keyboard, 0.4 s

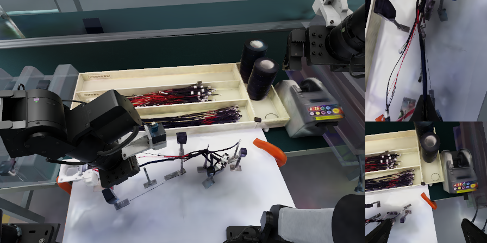R 255 278 343, 2 87 49, 100 0 -3, 95. L -109 457 203, 33 93 14, 38 1 -93, 4. Camera 596, 0 81 59, 100 0 0

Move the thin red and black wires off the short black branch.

L> a5 f3 w11 e3 x4
